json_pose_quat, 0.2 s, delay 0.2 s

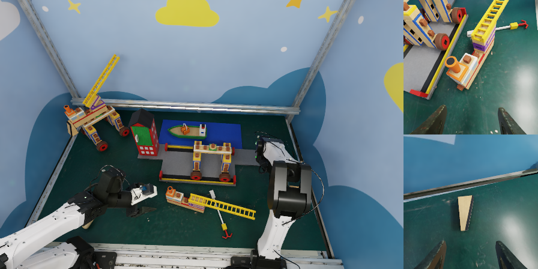R 306 -448 81, -18 -70 -70, -98 21 4, 57. L 194 92 109, 25 -74 -62, -97 -24 -11, 61. Camera -115 -76 901, 62 -1 -78, 3 -100 3
{"right": {"position": [0.306, -0.448, 0.081], "rotation": [0.316, 0.586, -0.710, 0.230], "gripper": 0.057}, "left": {"position": [0.194, 0.092, 0.109], "rotation": [0.227, 0.694, -0.575, 0.369], "gripper": 0.061}}

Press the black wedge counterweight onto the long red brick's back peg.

{"right": {"position": [0.315, -0.463, 0.066], "rotation": [0.317, 0.575, -0.712, 0.250], "gripper": 0.058}, "left": {"position": [0.195, 0.092, 0.109], "gripper": 0.062}}
